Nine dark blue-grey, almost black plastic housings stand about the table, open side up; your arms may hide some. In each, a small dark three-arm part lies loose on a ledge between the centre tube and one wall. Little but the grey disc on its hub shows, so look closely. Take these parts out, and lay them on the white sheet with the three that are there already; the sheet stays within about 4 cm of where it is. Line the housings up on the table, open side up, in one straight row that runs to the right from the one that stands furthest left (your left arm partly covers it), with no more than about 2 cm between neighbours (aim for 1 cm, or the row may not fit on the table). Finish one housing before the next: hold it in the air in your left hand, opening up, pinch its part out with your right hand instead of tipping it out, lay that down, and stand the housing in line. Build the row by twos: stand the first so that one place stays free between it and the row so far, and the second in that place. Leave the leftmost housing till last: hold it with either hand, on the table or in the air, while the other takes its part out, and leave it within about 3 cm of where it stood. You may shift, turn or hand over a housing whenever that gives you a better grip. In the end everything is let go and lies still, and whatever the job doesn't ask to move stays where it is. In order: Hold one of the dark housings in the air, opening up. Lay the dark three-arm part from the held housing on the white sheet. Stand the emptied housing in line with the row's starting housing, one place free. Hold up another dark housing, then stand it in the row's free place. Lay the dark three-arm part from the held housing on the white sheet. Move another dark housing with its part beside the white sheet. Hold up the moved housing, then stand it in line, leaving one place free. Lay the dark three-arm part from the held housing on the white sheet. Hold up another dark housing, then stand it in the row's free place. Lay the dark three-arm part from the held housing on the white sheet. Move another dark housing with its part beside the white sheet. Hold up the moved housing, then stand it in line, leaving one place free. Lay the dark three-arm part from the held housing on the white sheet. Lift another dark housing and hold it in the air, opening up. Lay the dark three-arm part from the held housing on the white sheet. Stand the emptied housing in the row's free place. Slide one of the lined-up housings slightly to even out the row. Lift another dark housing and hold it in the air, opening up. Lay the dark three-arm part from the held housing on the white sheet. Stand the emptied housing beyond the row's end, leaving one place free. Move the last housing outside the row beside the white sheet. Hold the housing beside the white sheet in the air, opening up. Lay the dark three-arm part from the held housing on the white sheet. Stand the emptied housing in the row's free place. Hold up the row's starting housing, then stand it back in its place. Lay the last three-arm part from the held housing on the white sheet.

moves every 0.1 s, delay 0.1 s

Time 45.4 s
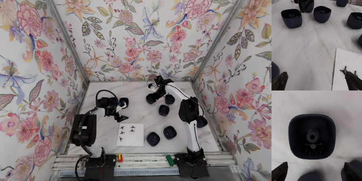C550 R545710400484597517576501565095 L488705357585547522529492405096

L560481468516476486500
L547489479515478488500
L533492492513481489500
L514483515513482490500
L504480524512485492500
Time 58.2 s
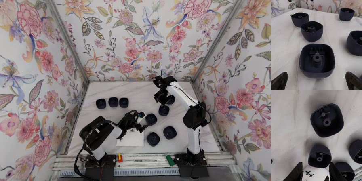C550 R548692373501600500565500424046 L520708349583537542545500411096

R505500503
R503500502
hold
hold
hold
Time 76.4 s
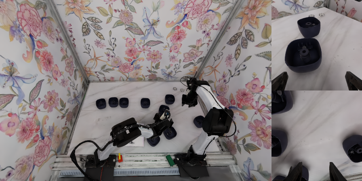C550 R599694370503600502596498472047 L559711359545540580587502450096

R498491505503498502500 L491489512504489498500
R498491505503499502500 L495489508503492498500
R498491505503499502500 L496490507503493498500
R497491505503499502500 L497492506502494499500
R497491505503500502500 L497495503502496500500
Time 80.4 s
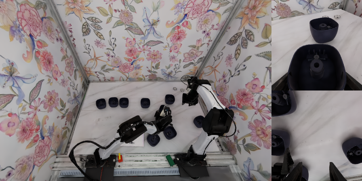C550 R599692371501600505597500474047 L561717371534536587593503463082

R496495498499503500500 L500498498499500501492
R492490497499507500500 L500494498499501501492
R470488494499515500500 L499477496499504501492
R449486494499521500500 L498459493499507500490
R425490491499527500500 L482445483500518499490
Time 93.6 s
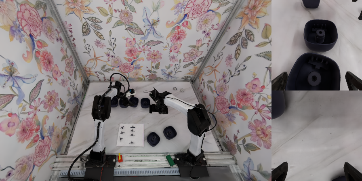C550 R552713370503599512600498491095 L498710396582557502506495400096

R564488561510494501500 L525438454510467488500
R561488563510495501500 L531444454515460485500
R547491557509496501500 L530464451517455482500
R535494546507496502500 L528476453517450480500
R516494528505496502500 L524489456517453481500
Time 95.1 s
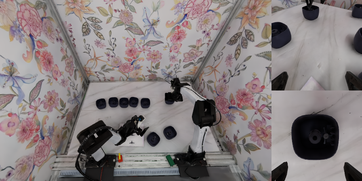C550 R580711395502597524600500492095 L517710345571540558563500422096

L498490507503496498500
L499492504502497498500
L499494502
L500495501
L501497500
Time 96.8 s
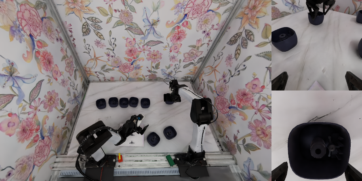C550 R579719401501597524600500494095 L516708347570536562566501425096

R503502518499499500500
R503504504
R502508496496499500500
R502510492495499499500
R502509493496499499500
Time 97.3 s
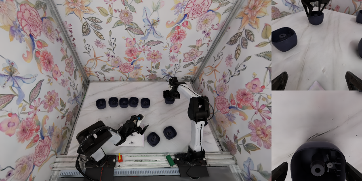C550 R579717407501596527600501495095 L516708347570536562566501425096

R502509493496500499500
R502510493496500499500
R502509493496500500492
R502507494496500500492
R501505496497500500484
R500503497498500500484
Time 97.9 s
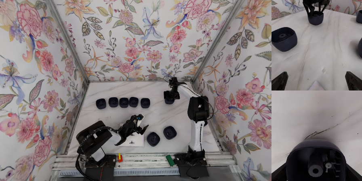C550 R580719406501597524600500494084 L516708347570536562566501425096

R499501499500499500484
R499501498499499500492
R499497496499499500492
R499493495498499500492
R496477492498497500490
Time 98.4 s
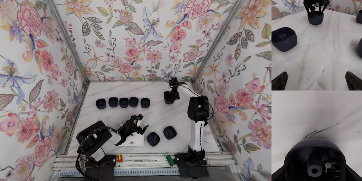C550 R580719406501597524600500495084 L516708347570536562566501425096

R493461490498495500490
R477452481502487500490
R461448473505480501490
R441457454506471501490
R429465444506465502490
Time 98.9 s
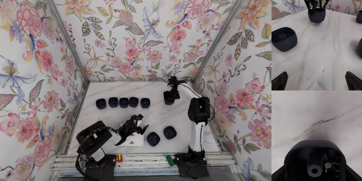C550 R572710396499598519599499511084 L516708347570536562566501425096

R426476439506463503490
R427482443507463504490
R434492452508467504490
R439498459509470505490
R457509476509480505490
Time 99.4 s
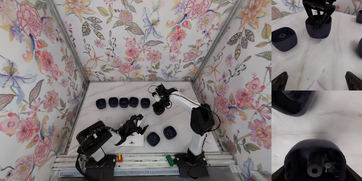C550 R544710369490598514583501556084 L516708347570536562566501425096

R472517489508488505490
R486512501507495505490
R492505506507498504490
R493497509507499504490
R494494508506499504490
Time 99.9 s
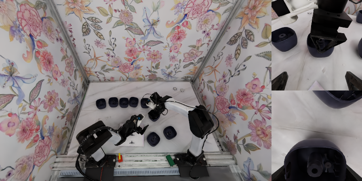C550 R539718364487598514576501564084 L516708347570537562566501425096

R495493507505500503490
R496493505504500503490
R496493504504500503490
R496493505504500503490
R496496504504500503490
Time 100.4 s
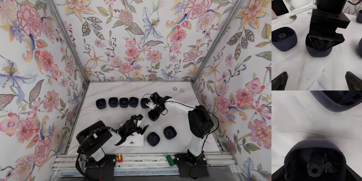C550 R539719364486598515576501565084 L516708347570537562566501425096

R496498504503500502490
R498501502
R499503502
R500503501
hold
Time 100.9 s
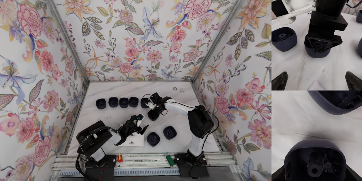C550 R538719365485597517576501565084 L516708347570537562566501425096

R499502500501500501514
R499501500501500501512
R499501500500500500510
R500498501
R501495499
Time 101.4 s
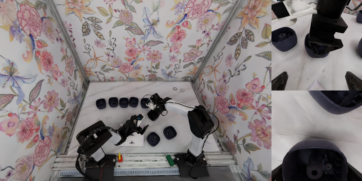C550 R538720365484597518576501565095 L516708347570537562566501425096

R502492497498501499500
R504475495497502498500
R506458494496504497500
R510438499496514497500 L504500504
R515426501496524497500 L509501508
R524434504495538496492 L522501519
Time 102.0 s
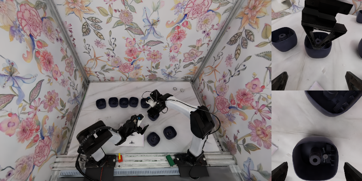C550 R537706367485597517581502559095 L517708348570537562566501425096

R532448505493549495492 L532501527
R539473506489556494484 L529499525
R540492508487559494484 L520499517
R539507507484560494484 L507501507
R538510506484561495484 L501504502
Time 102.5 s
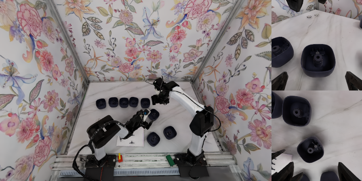C550 R546691374495599516600505501070 L527707357570535562566501425096

R536505508486561497484 L498504500
R535501509488560498484 L498503499
R532501509490554499488 L499503499
R527503506490547500494 L499502499
R519504501491533500500 L499502500
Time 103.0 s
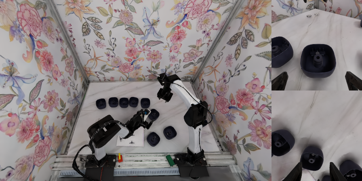C550 R557691382501600507577504437046 L527707357570536562566501425096

R512504498493521499500 L499502500
R507504494494511498500
R505503493495506497500
R504503494495504497500
R504503495496503497500
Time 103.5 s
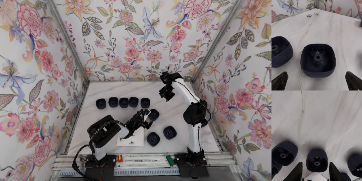C550 R559691383500600504566503425046 L527708357570537562566501425096

R505504495496502497500
R505504494496502497500
R504504495496501497500
R503503497497501498500
R503501499
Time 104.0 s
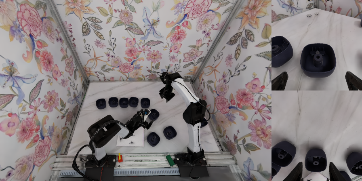C550 R559692382501600501565500424046 L527708357570537562566501425096

R503499499
R502498500
hold
hold
hold
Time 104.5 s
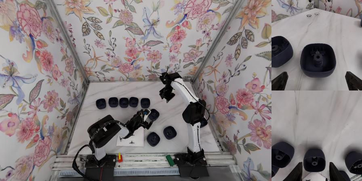C550 R560693382503600500564498424046 L527708356570537562566501425096

hold
L502501500
L505501499501499500500
L511507504
L516509510
L519511519502498498500
L521508523503498496500
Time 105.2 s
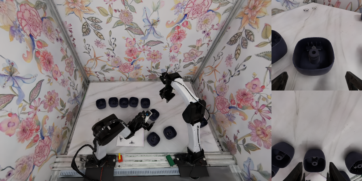C550 R560692382503600500564498424046 L531716356569541559565501424096

L518502520504498495500
L514498516504498496500
L510491511504498496500
L507487510504498496500
L505487508504498496500
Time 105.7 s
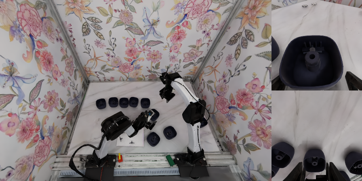C550 R560692382503600500564498424046 L535720360570541559565501424096

L504489507503498496500
L504489507503498497500
L503490507503498497500
L503491506502498497500
L502494504
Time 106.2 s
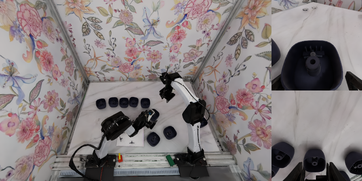C550 R560692382503600500564498424046 L536718361570538561565501424096

L501497502501499499492
L500499501500500500492
L499501500500500500484
L500501499500500500484
L500502498499501501486
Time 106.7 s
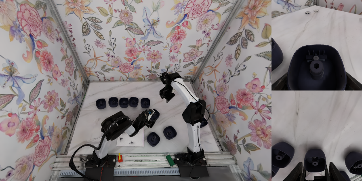C550 R560692382503600500564498424046 L536717362569536562567501425083

L500502498499501501487
R500495495 L499500498498501502492
R500490490501501500500 L499498498498501502492
R499487469 L495482493498501503492
R500486448502502500500 L492467488497501503490
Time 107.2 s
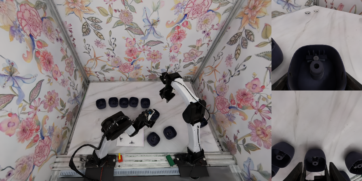C550 R560692380503600500564498423046 L536717362569537562567501425083

R482488441501502500500 L490454484499502502490
R463491451502502501500 L488449484
R445503478 L490468487500501500490
R440517494499502500500 L493488490
R456521504498503499500 L494504492498501503490
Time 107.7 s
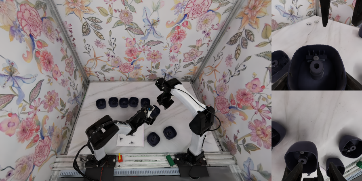C550 R546687362502600502566500425046 L534698360570534563566501425083

R472521507498503499500 L495507494498501503490
R490515502498503499500 L496502495
R497508501498502499500 L497500496
R498506501 L497499496
R499506501 L497499496
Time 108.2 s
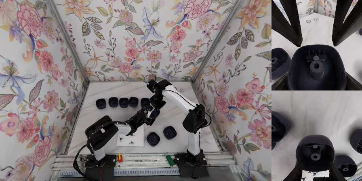C550 R539690364502600503566501424046 L533700359570536562566501425083

R499508500 L497498496
R500509499497501499500 L499496497
R500508499 L500494498
R500505499 L501495499
R500503498 L501498499
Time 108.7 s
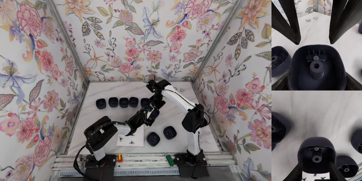C550 R539692364503600501565499424046 L532700358570537562566501425083

R500501498 L500499500
R500501498
hold
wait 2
R497503499501500502500
R493504499502499504500
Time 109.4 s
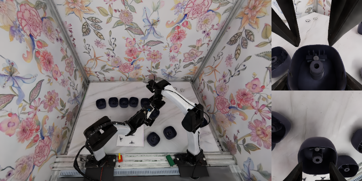C550 R539692364503600500565499424046 L532700358570537561566501425083

R492510498503498506500
R491511499505498507500
R493511500506498506500
R494508503507499506500
R494502504506499505500
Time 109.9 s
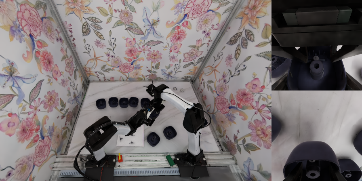C550 R539703361501600498565498424046 L532700358570537561565501424083

R495497503505499504500
R496492503505499503500
R497490502504499503500
R498490501504499502500
R498489501504499502500
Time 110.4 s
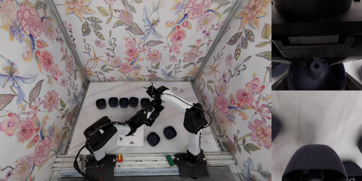C550 R538705362500600498565499424046 L533700357570537561565501424083

R498489501504499502500
R498489501504499502500
R498490501504499502500
R499493500503499501500
R499497500
hold
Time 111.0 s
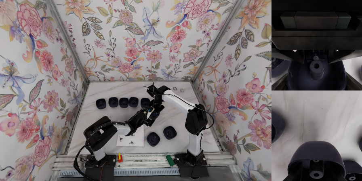C550 R538702362497600502565503424046 L533700357570537561565501424083

hold
R501502501
R501502501
R501501501
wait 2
R501504500499500499500
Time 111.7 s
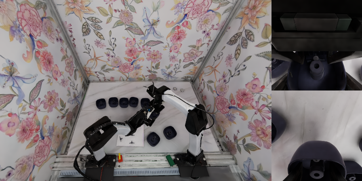C550 R538702362498600503565503424046 L533700357571537561565501424083

R501506500498500499500
R501511499496500498500
R501517499495500497500
R501516499495500497500
R500514500496500498500
R500510500497500499500
R500507500
R500507500
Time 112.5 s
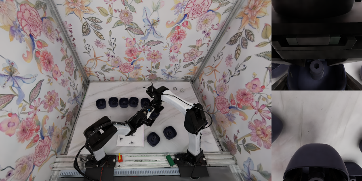C550 R538704362499600500565501424046 L533700358570537561565501424083

R500507500
R500507500
R500505500
R500503501
R500502501 L502498500
R500501501500499500492 L502498500
